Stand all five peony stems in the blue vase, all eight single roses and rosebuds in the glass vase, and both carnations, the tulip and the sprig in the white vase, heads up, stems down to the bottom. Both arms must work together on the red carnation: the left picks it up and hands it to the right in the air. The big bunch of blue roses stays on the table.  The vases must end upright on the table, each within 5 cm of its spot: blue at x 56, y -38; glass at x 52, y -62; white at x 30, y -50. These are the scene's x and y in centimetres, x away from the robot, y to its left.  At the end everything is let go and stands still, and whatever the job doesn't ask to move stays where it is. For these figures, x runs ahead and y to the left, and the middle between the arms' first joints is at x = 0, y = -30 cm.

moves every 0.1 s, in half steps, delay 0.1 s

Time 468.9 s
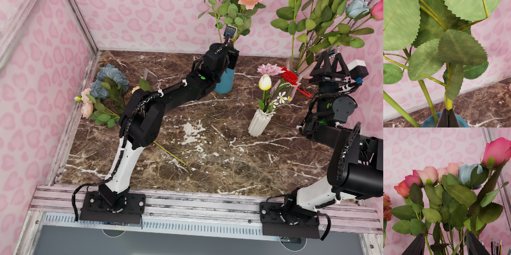C563 R611635386510458590596527502046 L540656420542512590590508457002

L503500508507508489499
L502494506507508489499
L502496506507508489499
L502496506507508489499
L502496506507508489499
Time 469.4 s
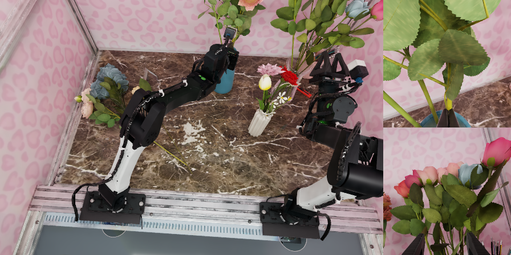C563 R611635386510458590596527502046 L541657420542513590590508457002

L502496506507508489499
L502496504505506492499
L504498500504504496499
L504500498
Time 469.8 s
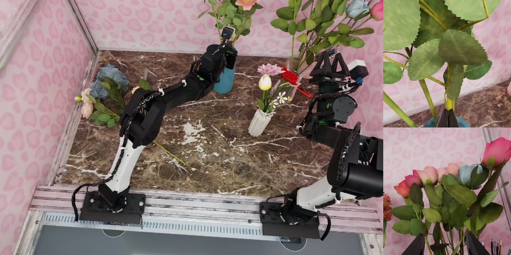C563 R611635386510458590596527502046 L540657421545508589589505455002

L504500498
hold
hold
hold
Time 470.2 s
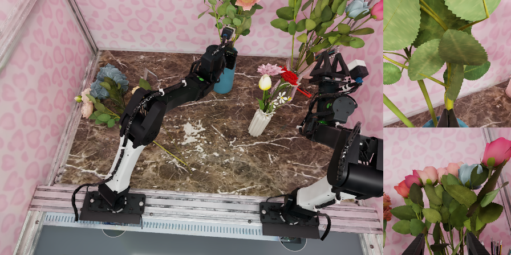C563 R611635386510458590596527502046 L541657421545507589589505454002

L502500498498500500532
L502500498498500500532
L502500498498500500521
hold
hold
